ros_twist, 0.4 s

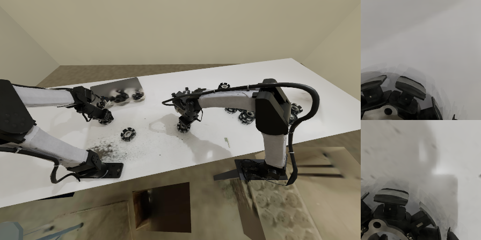R 268 -32 25, 13 10 -99, 67 -74 1, 47. L 308 484 24, 24 -3 -97, -11 -99 0, 47. Camera -61 1 573, 54 1 -84, 0 -100 -1

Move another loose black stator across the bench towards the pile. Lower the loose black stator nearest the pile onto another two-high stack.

right_twist: {linear: {x: 0.001, y: -0.001, z: -0.001}, angular: {x: -0.01, y: -0.01, z: 0.00}}
right_gripper: {position: 0.003}
left_twist: {linear: {x: 0.002, y: -0.002, z: 0.000}, angular: {x: -0.01, y: 0.01, z: -0.01}}
left_gripper: {position: 0.003}
